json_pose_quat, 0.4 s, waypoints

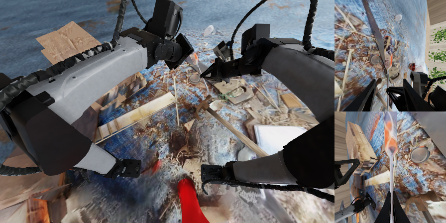R 384 -121 157, 27 67 -69, 16 -74 -65, 6. L 437 -41 212, 58 -52 -64, 23 -65 73, 55. Camera 56 1 554, 37 5 -93, 6 -100 -3
{"right": {"position": [0.384, -0.121, 0.157], "rotation": [0.359, -0.920, -0.023, -0.158], "gripper": 0.006}, "left": {"position": [0.437, -0.041, 0.212], "rotation": [0.355, 0.876, 0.226, 0.237], "gripper": 0.055}}

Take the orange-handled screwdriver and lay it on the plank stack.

{"right": {"position": [0.384, -0.115, 0.179], "rotation": [0.371, -0.907, -0.045, -0.192], "gripper": 0.000}, "left": {"position": [0.442, -0.046, 0.219], "rotation": [0.361, 0.872, 0.222, 0.245]}}
